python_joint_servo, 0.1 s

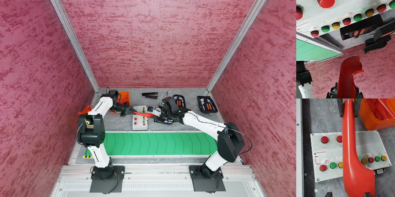R joints 39 95 69 -17 -20 -39, 321 30 178, 32 69 -65, 94 -17 28, 32. L joints -2 105 81 -61 56 -77, 347 152 169, 2 -83 -56, 95 -17 28, 18. Camera -120 67 892, 64 -1 -77, -1 -100 1
right.servo_j([0.684, 1.654, 1.204, -0.301, -0.347, -0.685])
right.gripper.move(0.032)
left.servo_j([-0.037, 1.838, 1.415, -1.059, 0.972, -1.336])
left.gripper.move(0.018)

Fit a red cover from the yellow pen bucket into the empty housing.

right.servo_j([0.735, 1.748, 1.306, -0.292, -0.322, -0.649])
left.gripper.move(0.000)
